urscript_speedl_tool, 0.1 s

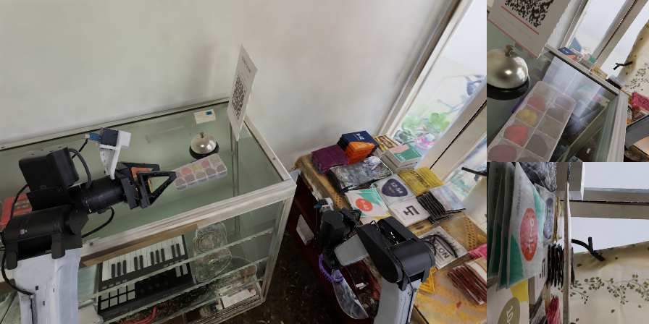R 410 758 469, 80 7 59, 5 -100 5, 4. L -174 394 342, 75 22 63, 65 -42 -63, 84. Camera 862, 0 73 69, 100 0 0

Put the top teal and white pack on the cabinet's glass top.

speedl(in_tool([0.000, 0.026, -0.010, 0.00, 0.00, 0.00]), a=5) # right
rq_move(254) # right
speedl(in_tool([0.000, 0.000, 0.000, 0.00, 0.00, 0.00]), a=5) # left
rq_move(28) # left
